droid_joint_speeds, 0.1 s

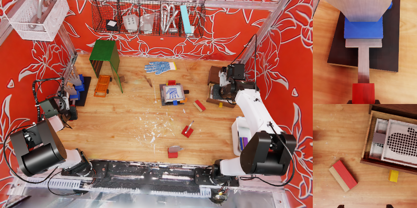R joints -1 84 68 -44 0 -1, 366 -307 169, 50 0 -87, 1 -100 0, 40. L joints 34 78 24 5 16 17, 286 443 47, 68 13 -72, 19 -98 -1, 20. Camera -118 -13 857, 50 1 -86, 6 -100 2

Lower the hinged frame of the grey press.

[0.00, 0.00, 0.00, 0.00, 0.00, 0.00, 0.57, -0.02, -0.01, 0.01, -0.03, 0.00, 0.00, 1.00]
